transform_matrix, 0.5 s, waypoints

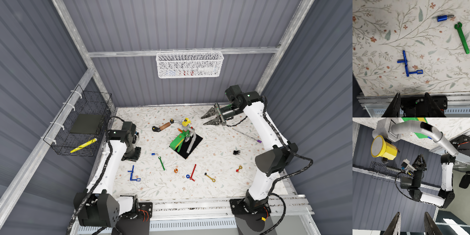R 315 -68 342, -11 91 -39, -94 -22 -25, 32. L 216 303 168, 9 8 -99, -16 -98 -9, 33. Camera -118 74 898, 64 -1 -77, -3 -100 -1
right matrix: 0.311 -0.944 -0.113 0.315 -0.342 -0.222 0.913 -0.068 -0.887 -0.246 -0.392 0.342; gripper: 0.032
left matrix: 0.983 -0.159 0.087 0.216 -0.165 -0.983 0.076 0.303 0.074 -0.089 -0.993 0.168; gripper: 0.033

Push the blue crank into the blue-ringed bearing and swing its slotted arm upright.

right matrix: 0.311 -0.944 -0.113 0.315 -0.341 -0.222 0.914 -0.068 -0.887 -0.245 -0.391 0.342
left matrix: 0.985 -0.046 -0.167 0.204 -0.034 -0.997 0.073 0.335 -0.170 -0.066 -0.983 0.088; gripper: 0.032
